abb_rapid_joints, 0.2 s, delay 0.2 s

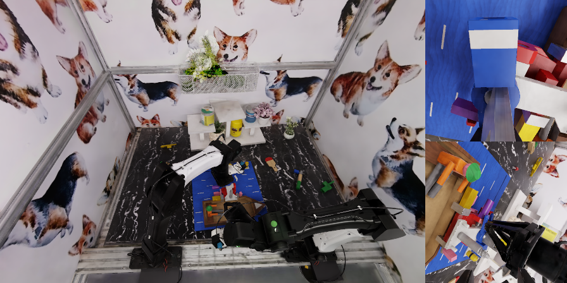R joints 91 79 58 -39 48 -55, 115 14 196, 73 37 -58, 37 50 79, 33. L joints -45 113 96 -70 2 22, 268 29 109, 0 -4 -100, -92 -39 1, 20. Camera -145 74 863, 66 -1 -75, -3 -100 -2
T_ROB_R: MoveAbsJ [90.7,78.8,58.2,-38.9,47.8,-55.3], vmax, fine, tool0;
T_ROB_R: g_MoveTo 33.2;
T_ROB_L: MoveAbsJ [-45.0,113.4,95.8,-70.1,1.8,22.2], vmax, fine, tool0;
T_ROB_L: g_MoveTo 19.8;

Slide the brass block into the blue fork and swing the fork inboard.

T_ROB_R: g_MoveTo 34.4;
T_ROB_L: MoveAbsJ [-46.2,112.5,94.7,-68.7,1.2,8.7], vmax, fine, tool0;
T_ROB_L: g_MoveTo 0.0;
